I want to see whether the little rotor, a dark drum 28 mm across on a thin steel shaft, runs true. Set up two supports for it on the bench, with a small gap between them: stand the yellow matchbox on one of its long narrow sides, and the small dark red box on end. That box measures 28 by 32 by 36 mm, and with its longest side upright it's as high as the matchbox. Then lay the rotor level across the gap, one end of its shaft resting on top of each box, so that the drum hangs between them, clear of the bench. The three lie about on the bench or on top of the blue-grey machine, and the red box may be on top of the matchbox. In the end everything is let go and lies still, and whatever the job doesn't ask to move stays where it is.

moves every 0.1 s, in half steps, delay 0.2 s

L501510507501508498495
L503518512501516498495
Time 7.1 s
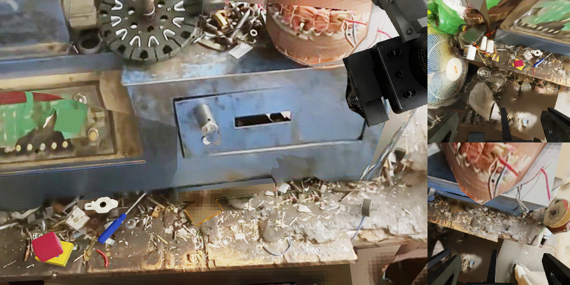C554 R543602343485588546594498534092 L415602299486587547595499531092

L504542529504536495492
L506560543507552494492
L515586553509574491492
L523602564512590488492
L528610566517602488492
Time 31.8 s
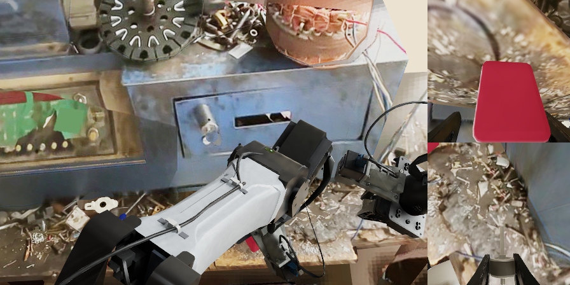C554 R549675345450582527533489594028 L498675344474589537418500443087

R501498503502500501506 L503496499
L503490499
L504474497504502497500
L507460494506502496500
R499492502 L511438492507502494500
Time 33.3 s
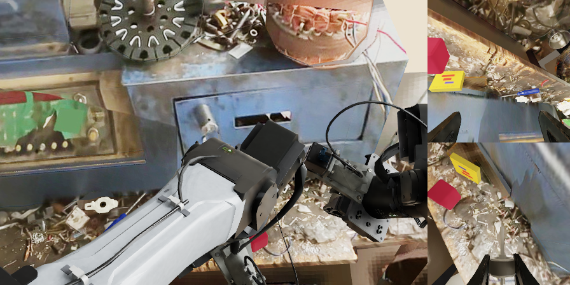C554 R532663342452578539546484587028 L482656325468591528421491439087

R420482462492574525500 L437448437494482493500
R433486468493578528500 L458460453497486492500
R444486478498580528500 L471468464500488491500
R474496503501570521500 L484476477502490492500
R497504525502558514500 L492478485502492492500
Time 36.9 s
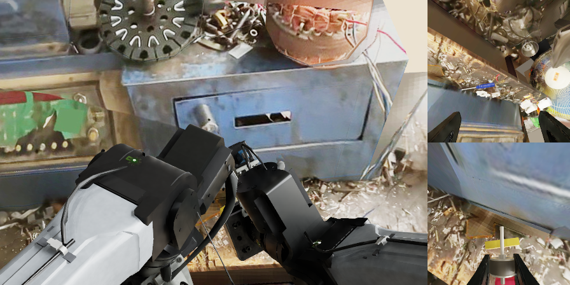C554 R501664342464566566588500547028 L466644310468593518430489430087

R506520492494496495500
R503510495
R502504496
R501504498
R503504499
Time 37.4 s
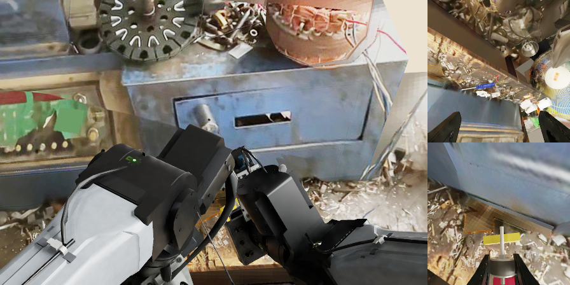C554 R502667341464569563587500549028 L466644310468593518430489430087

R503504499
hold
hold
hold
hold
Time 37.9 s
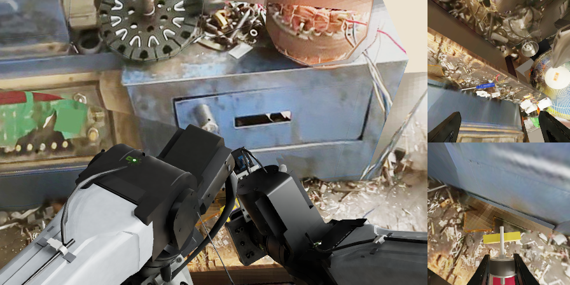C554 R502667341465569563587500550028 L466644310468593518430489430087

hold
R500500500
R500502500
R500504500
R500504500
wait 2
R499498502502500501540
R499498502502500501540
R500500500502500501525
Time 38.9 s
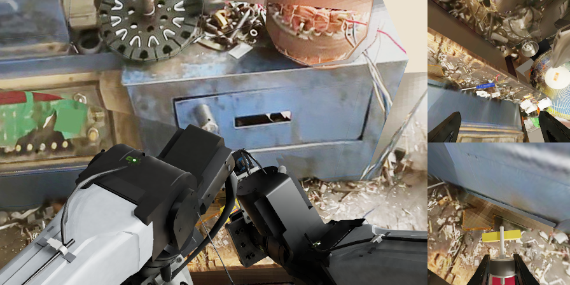C554 R502668341465570562587499550037 L466644310468593518430489430087

R500500500502500501505
hold
hold
hold
hold
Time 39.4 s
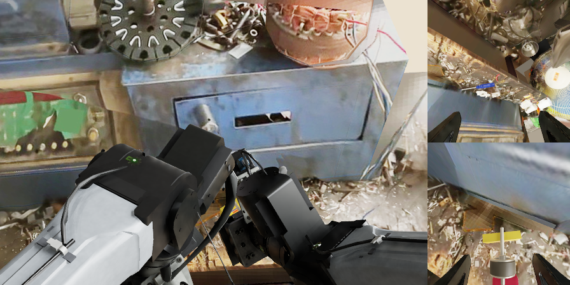C554 R502668341464569563587500550071 L466644310468593518430489430087

R501494498
R501490498
R502472496
R503454495
R504418495505500504500
R504392500508500506500
R505374503513500510500
R509374504513500510500
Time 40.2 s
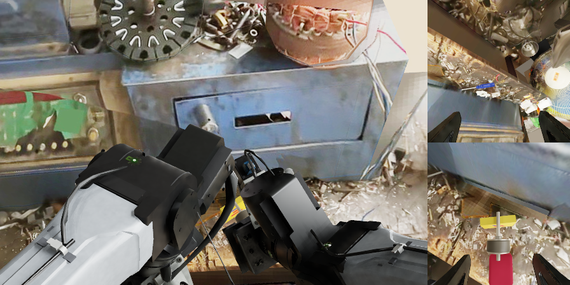C554 R506666336468574559587498550071 L466644310468593518430489430087

R512400503511500510500
R505420504509498509500
R497444507507498508500
R491456509508496506500
R489462510506496505500
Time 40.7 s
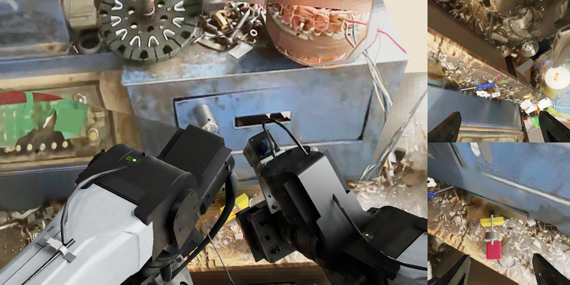C554 R511651335468572562588498548071 L466644310468593518430489430087

R489462508506498505500
R489462508506498507500
R489462510506498507500
R489468508506498507500
R494484504
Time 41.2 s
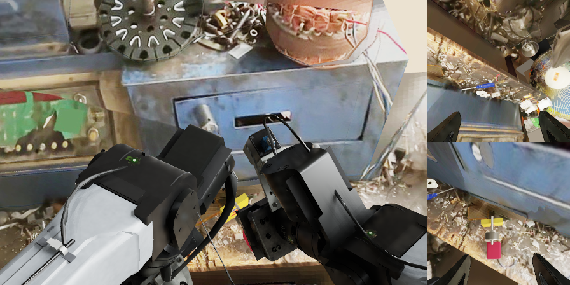C554 R510649335467571562587498548071 L466644310468593518430489430087

R498494499
hold
hold
hold
hold
